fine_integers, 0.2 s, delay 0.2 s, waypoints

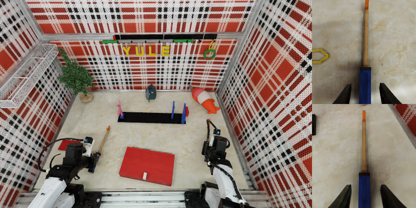R 257 -375 65, 69 -19 -70, -27 -96 0, 45. L 201 277 61, 59 -9 -80, -16 -99 0, 45. Camera -124 -61 882, 65 -1 -76, -1 -100 0
25710,-37477,6511,27791,-3791,11762,4473,20061,27732,6125,29264,-2396,9739,4484

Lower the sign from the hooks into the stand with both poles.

25794,-37436,3683,27786,-3727,11788,4452,20436,27688,3863,28996,-2715,10054,4528
